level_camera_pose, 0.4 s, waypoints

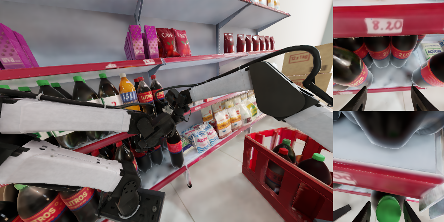R -17 263 528, -39 76 53, 80 -1 60, 44. L -147 270 395, -34 58 74, 91 0 42, 60. Camera 590, -5 30 95, 98 18 0
R496566382461576553580499560044 L463567349466558574591500542060

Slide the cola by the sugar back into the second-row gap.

R514563366465576554583498556045 L467571350465556575591500542060
